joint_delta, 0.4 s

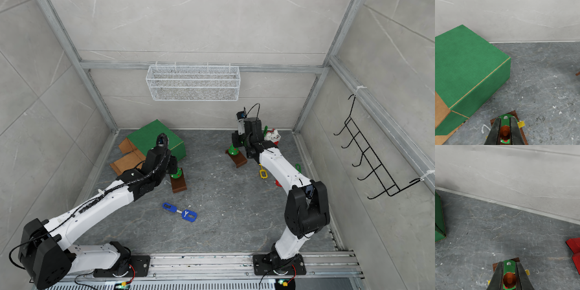R joints 17 97 80 -14 -1 1, 489 -154 235, 81 26 -52, 30 -96 -2, 11. L joints -36 74 59 -21 -26 -19, 354 138 233, 85 -8 -52, -7 -100 3, 11. Camera -124 -42 876, 65 -2 -76, -1 -100 2

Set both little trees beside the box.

R562572572513510512489 L479545525525449484489
